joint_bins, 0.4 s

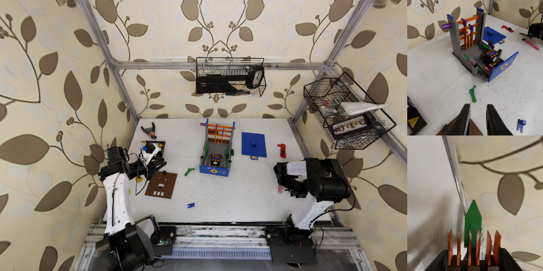R joints -3 104 40 -50 65 28, 178 -465 53, -22 -89 -40, -14 -38 92, 51. L joints 25 61 53 -60 62 61, 247 259 243, 54 -72 -43, -78 -63 7, 20. Camera -127 70 889, 63 1 -78, 1 -100 -1

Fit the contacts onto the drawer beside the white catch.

171 89 124 83 117 187 31 104 137 142 135 136 58 71
